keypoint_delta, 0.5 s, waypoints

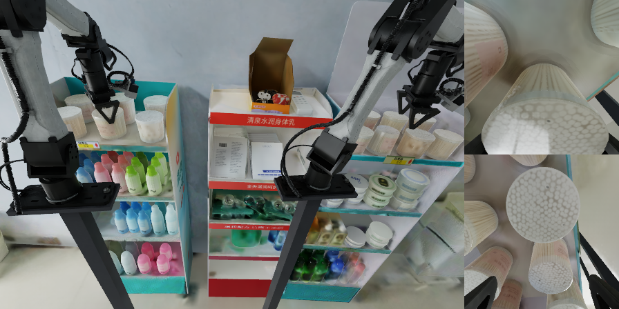R 581 278 654, 8 99 6, -23 8 -97, 93. L -391 340 677, 1 100 1, 62 0 -78, 90. Camera 408, 4 57 82, 100 -6 0

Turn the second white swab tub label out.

R532511502512502494475498496 L501493495494501508502497503
